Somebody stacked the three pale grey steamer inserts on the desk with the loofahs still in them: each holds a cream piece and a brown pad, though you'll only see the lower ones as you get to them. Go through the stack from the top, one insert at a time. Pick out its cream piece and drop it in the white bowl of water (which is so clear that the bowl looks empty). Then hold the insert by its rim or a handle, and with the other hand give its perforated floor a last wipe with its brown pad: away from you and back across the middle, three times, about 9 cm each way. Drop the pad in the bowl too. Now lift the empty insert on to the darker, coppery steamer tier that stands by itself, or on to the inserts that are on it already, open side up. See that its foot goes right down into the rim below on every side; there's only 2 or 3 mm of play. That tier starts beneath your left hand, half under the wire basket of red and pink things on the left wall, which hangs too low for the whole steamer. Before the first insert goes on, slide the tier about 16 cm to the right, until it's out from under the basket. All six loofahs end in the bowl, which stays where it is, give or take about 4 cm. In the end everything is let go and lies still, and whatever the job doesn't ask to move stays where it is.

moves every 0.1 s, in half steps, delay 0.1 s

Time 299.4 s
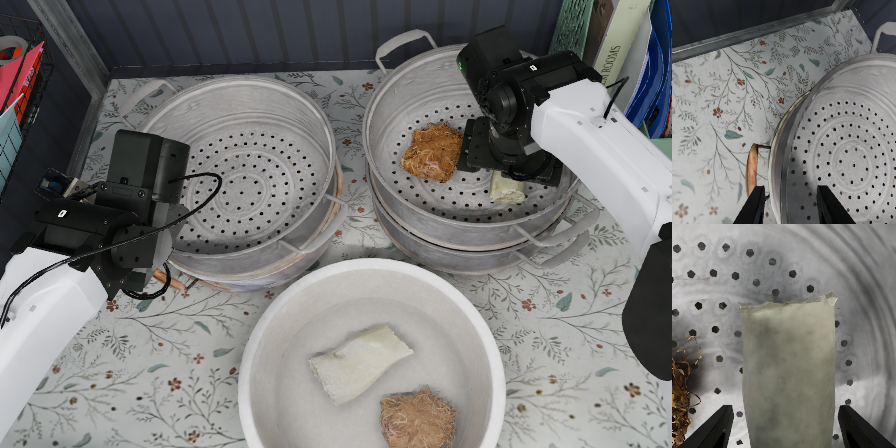C560 R543675366514595528595495470074 L424655336462578549552474581038

R502508500
R500506498
R500502498
hold
hold
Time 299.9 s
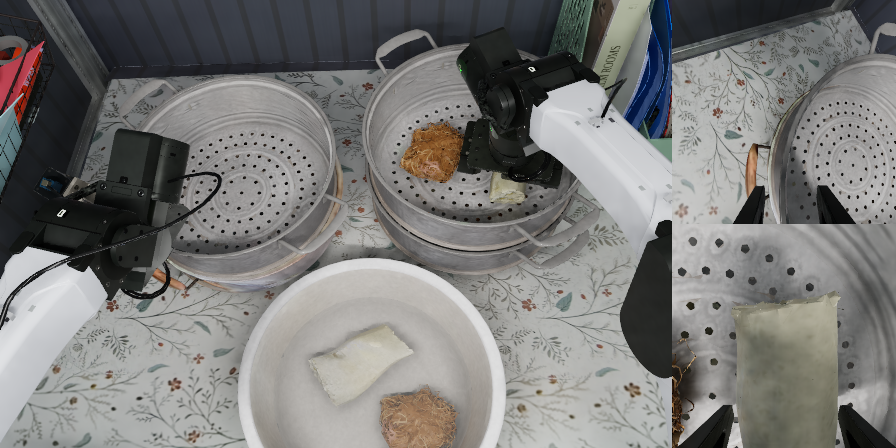C560 R544677366514595527595495469074 L424655336462578550552474581038

R500498498500500500460
R498498498500500500460
R498498498500500500460
R500498500500500500460
R500498500500500500460
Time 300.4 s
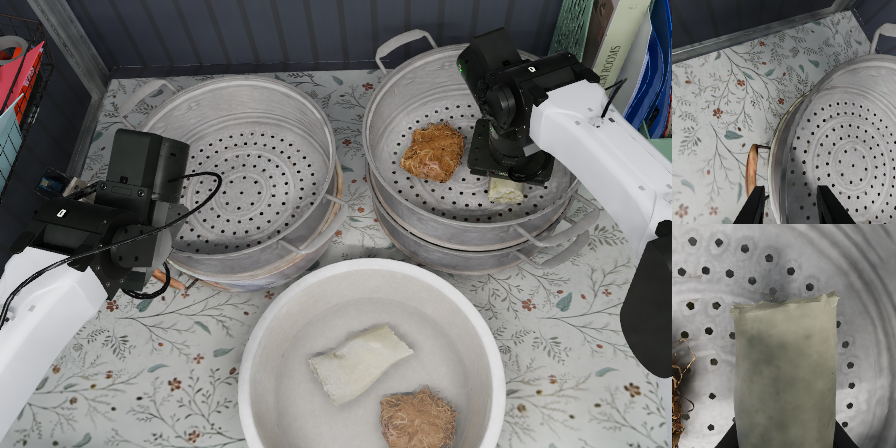C560 R544677366514595527595495469040 L424655336462578549552474581038

R500498498500500500460
R500498498500500500460
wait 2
R500482500
R500466500
R498440500504498502490
R494420506510494505490
R478392500517488509490
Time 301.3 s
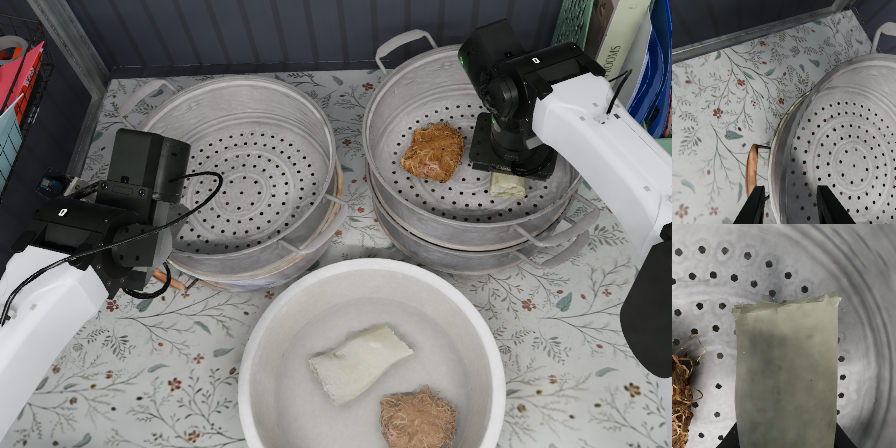C560 R543672366514595528595495469039 L424655336462578549552474581038

R464358497525482512490
R436336481531478514490
R411326464533474516490
R393358430525472510490
R389396406517474507490
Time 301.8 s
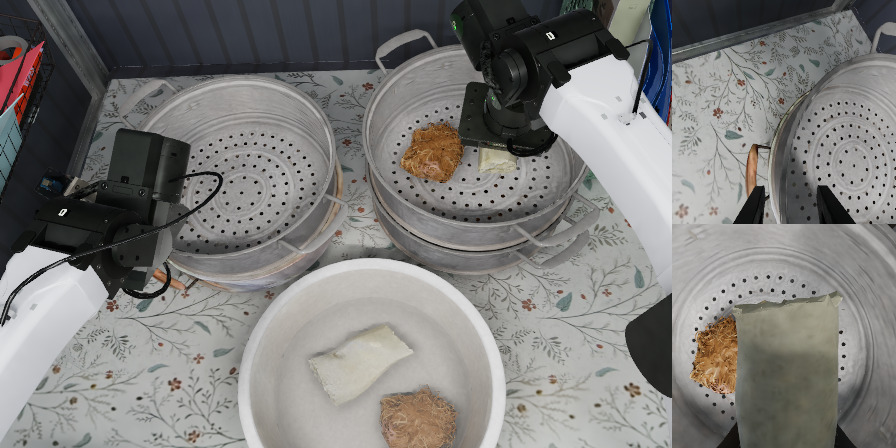C560 R531649362503591542598506481039 L424655336462578549552474581038

R401444381504478498490
R414474370499484492490
R426494365495490488490
R432504365495494488490
R436512368497496488490
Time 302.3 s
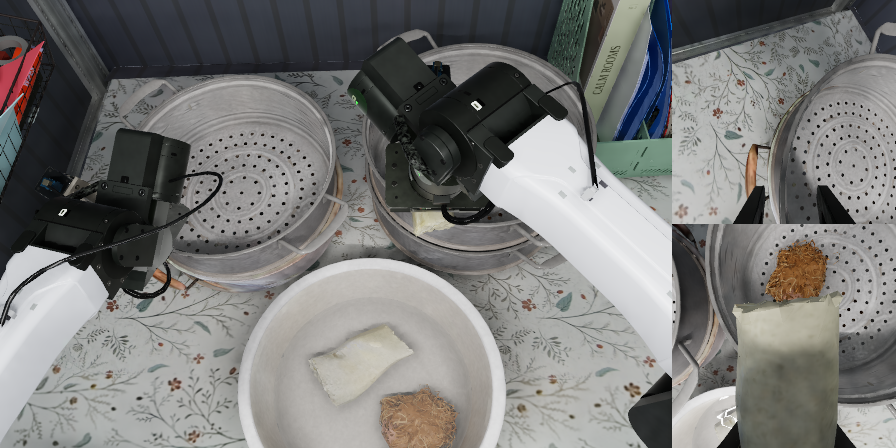C560 R509647335500593537600501498039 L424655337462578549552474581038

R440518370497498488490
R439528378497502490490
R435534384498504494490
R428550397498508496490
R419568408496510498490
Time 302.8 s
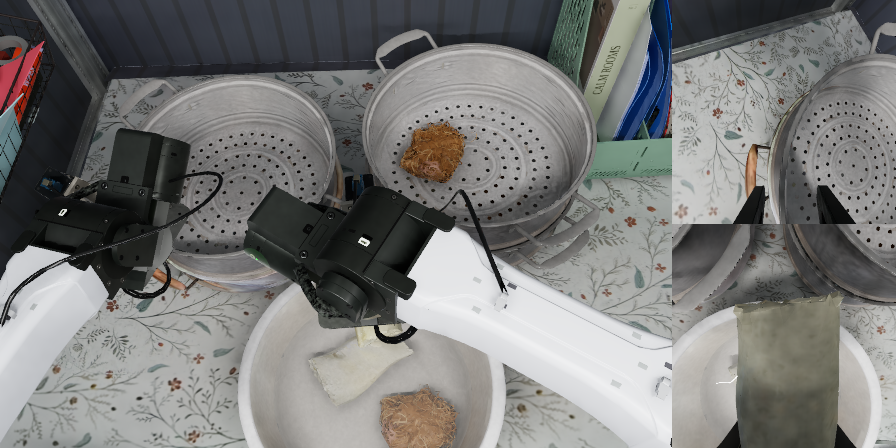C560 R493655308503595531600496504039 L424655337462578549552474581038

R417578430496512498490
R418580448496512500490
R432556471500512506490
R443528484503510510490
R462502497503508512538
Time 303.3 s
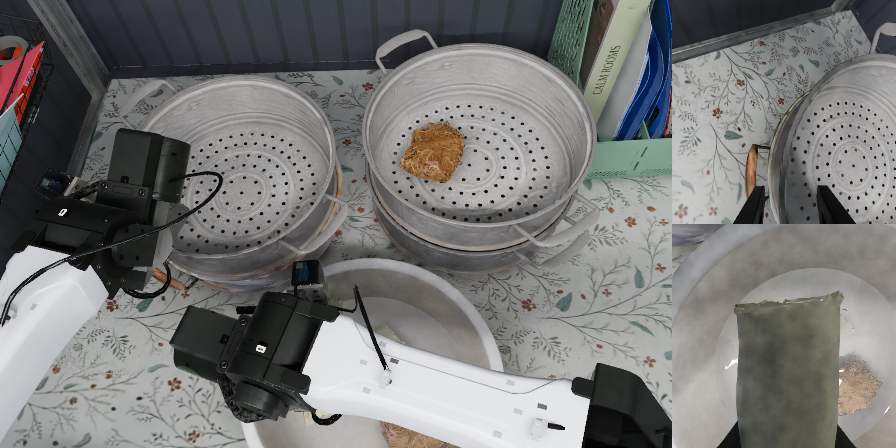C560 R480671296508596527600492500039 L424655337462578549552474581038

R474492502503506510538
R484492503502502506532
R488496503
R490496503
R490496501
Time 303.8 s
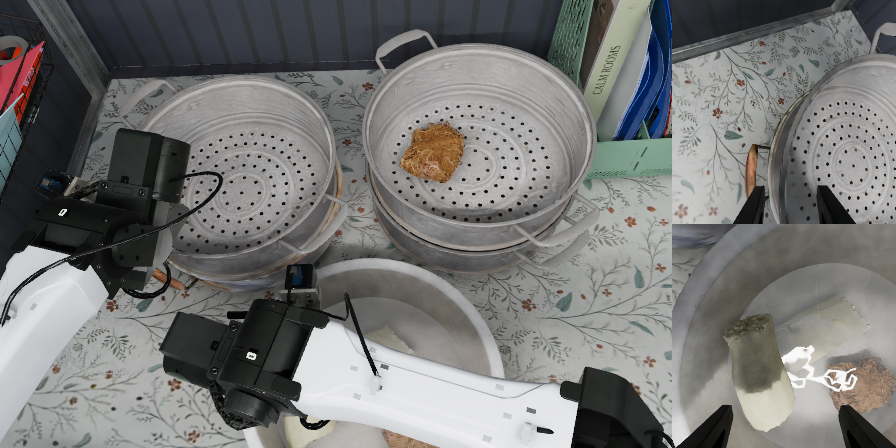C560 R478670296505596528600495498075 L424655337462578549552474581038

R490496501
R494500500
hold
hold
hold
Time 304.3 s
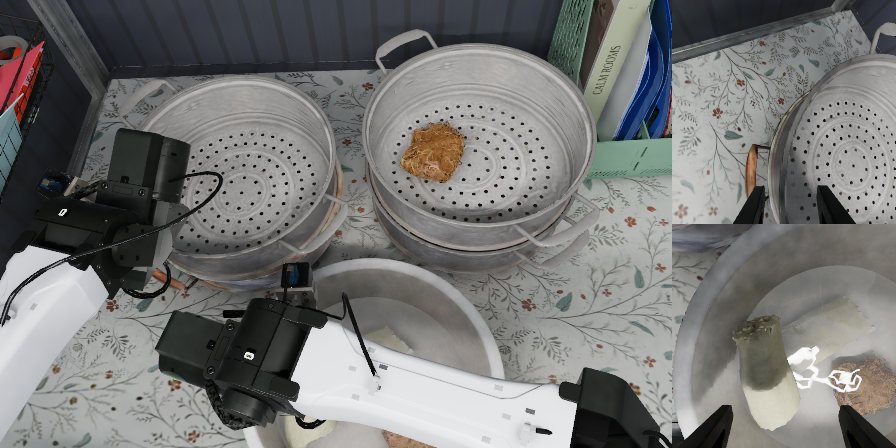C560 R476669296504596528600497498075 L424655337462578549553474581038

hold
R509494511502494498500 L506490502500510502500
R518486525504490500500 L514482501500520504500
R534468552508478499506 L530466502501540508500
R551450572512466501506 L546450503503556510500
R563420600517458507505 L560442504505572512500
R564400610521452513500 L571444507505580512500
R560398610521446515500 L581458508505586514500
